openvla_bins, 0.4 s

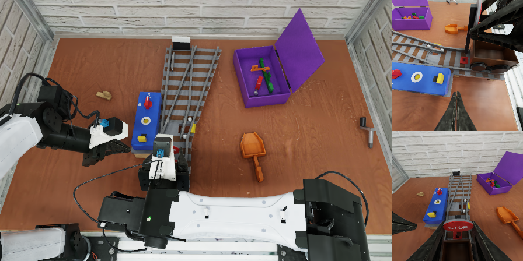R -62 49 584, 5 -69 72, 100 6 -2, 47. L -182 47 640, 76 24 60, 8 89 -45, 0. Camera 716, 0 -44 -90

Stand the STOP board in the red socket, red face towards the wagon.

129 133 136 127 127 128 6 128 128 128 128 128 128 0
